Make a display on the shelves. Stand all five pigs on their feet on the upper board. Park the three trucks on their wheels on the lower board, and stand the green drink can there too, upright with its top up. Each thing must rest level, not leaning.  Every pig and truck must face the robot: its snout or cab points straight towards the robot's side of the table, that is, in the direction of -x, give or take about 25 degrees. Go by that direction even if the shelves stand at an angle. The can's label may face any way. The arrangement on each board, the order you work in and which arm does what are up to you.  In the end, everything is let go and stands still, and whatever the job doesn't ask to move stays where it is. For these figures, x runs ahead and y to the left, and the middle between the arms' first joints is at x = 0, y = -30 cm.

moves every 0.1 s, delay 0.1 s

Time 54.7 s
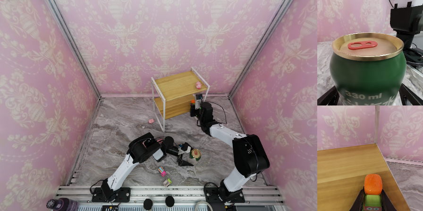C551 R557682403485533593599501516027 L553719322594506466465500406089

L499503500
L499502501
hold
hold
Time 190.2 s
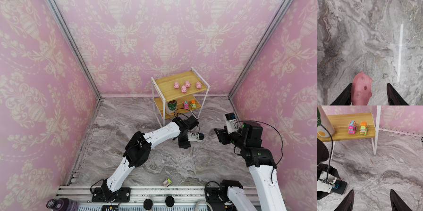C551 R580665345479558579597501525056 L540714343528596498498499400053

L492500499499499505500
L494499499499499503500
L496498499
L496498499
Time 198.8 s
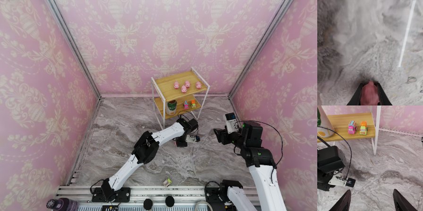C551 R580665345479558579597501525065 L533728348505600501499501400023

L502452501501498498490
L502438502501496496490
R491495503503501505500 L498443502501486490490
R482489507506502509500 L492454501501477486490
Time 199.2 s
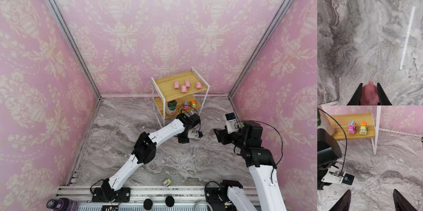C551 R580665345479557579597502525065 L536713350511599504501504400023

R464487510506504518500 L485469499500471482490
R453489511505506525500 L493466504504469474490
R446491508503508532500 L501463508507468467490
R446490505502510537500 L507463511507467464490
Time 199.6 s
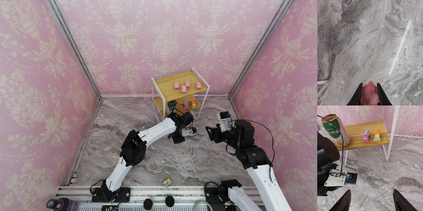C551 R566663347467551580594516529065 L526708347518598505525500403022

R449488503501511540500 L510463513506467461490
R452485501501510542500 L511463515504467460490
R456483498502509543500 L511460516503469459490
R459481496502507544500 L513455517502470458490
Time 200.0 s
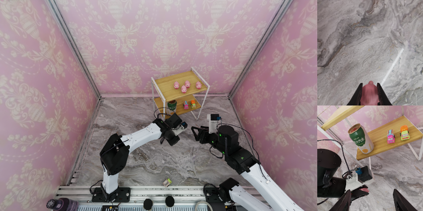C551 R548663346454541579586544527065 L523704345538591515550493414022

R463478492502505544500 L513450517501472456490
R467475489502504545500 L511446516499474455490
R473475485502502544500 L509441515498476454490
R477475482501501544500 L508436515497478454490
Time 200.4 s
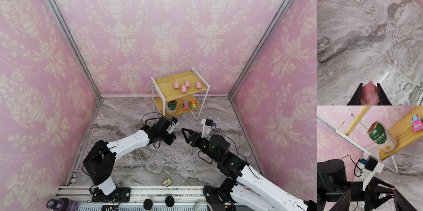C551 R531662340441520578560576526065 L521697347562573529569468434022

R486475483500500540500 L506433512496481453490
R491475484499500536500 L504431509496483452490
R497478489499501528500 L500430505495486451490
R500483491499501522500 L499429503495489450490
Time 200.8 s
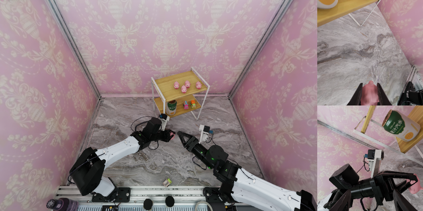C551 R524658334434500575531591526065 L520686349577550539563439453022

R503489496500502515500 L497426501494492450490
R504494499500502509500 L496424499495495449490
R504497500500502505500 L498424497495499450490
R503499499500502503500 L498425495496502450490
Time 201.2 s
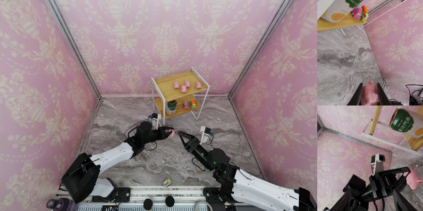C551 R523655333435492575519595526065 L518676349586525545542416466022

R503501500 L498430494497504455490
R503502500 L497438493498506460490
R502502499 L496452493499506468490
R502503499 L495461493500506475490
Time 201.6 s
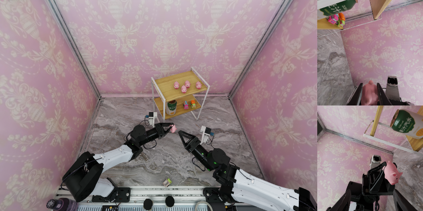C551 R523654333435490576517595526065 L518661348589492544503403475022

R502503499 L496469494502504482490
R502503499 L497475495503503488490
R502503499 L497481496503501491490
R502503499 L498486497503501494490
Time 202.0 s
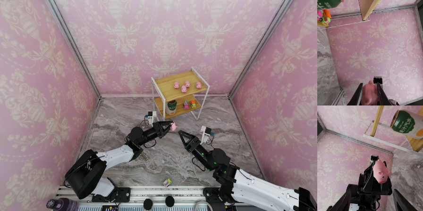C551 R523654333436490576517595526065 L518655347589480541489403477022

R502503499 L498488498503500495490
R502502500 L498489498503500495490
R502502499 L498489498503500495490
R501502499 L498489499503500496490
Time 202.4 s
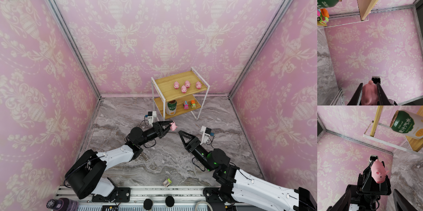C551 R523654333436490576517595526065 L517655347589479541488403477022

R501502499 L499489499503500496490
R501503499 L499490499503500496490
R501503500 L499490499503500496490
R501503500 L499489499503500496490
R501503500 L499489499503500496490
R501503500 L499489499503500496490
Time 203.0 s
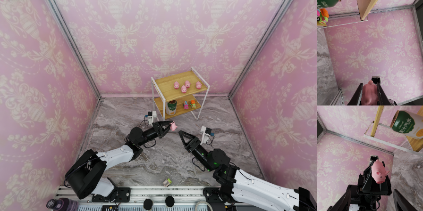C551 R523654333436490576516595526065 L517655347589479541488403477022

R501503500 L499490499503500496490
R501503500 L499490499503500496490
R501503500 L499491499503500496490
R501503500 L499492499502500497490
R501503500 L499492499502500497490
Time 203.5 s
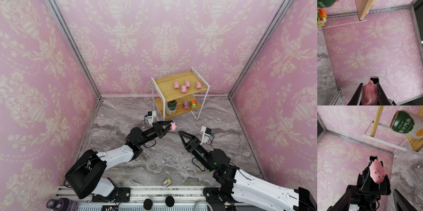C551 R523654333436490576516595526065 L517654346588477541487404476022

R501502500 L499493499502500497490
R501502500 L499493499502500497490
L499493499502500497490
L499493499502500497490
L499493499502500497490
L499494500
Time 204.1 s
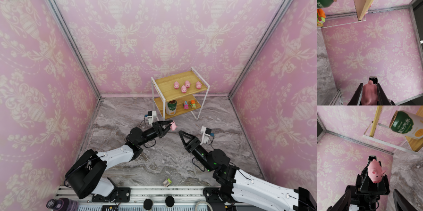C551 R524655333436490576517595526065 L517653346588476541486404475022

L500496500
L500497500
L500497500
L500496500
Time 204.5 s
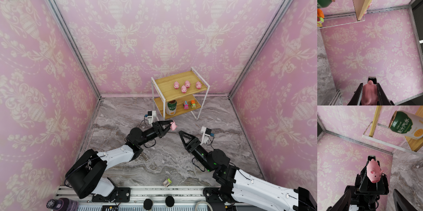C551 R524655333436490577517595526065 L517653346588476540485404475021

L500496500
L500496500
R500503500501498506500 L500498500500500499490
R501507500502496513500 L500500499500500500490
R500509501503495518500
R500503501505493522500
R499494500506493525500
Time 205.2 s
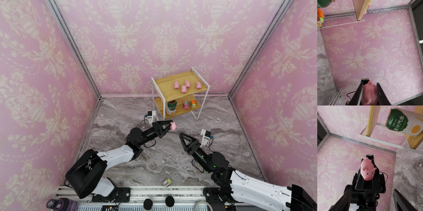C551 R524661333436485576508596526066 L517653346588476540485404475021

R501485499508492527500
R497474502510493526500
R495467507510494524500
R496467504509495518500
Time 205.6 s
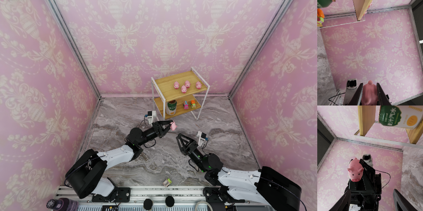C551 R522666336436475573491596525066 L517653346588476540485404475021

R495465504508496514500
R494467505507497510500
R491477509505498505500
R490487510503498502500
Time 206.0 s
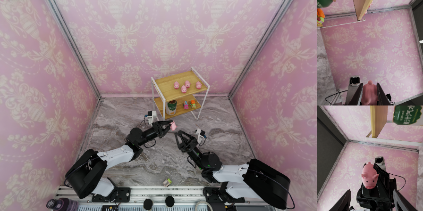C551 R520659337439463570478593531066 L517653346588476540485404475021

R490492509
R491494507
R491493507
R491493509
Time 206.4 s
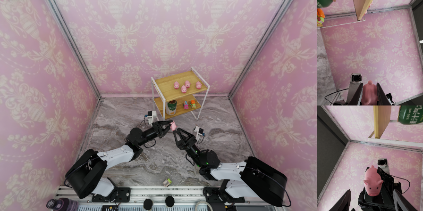C551 R519657339439461569476592531066 L517653346588476540485404475021

R490494510
R492497508
R493499506
R494501505
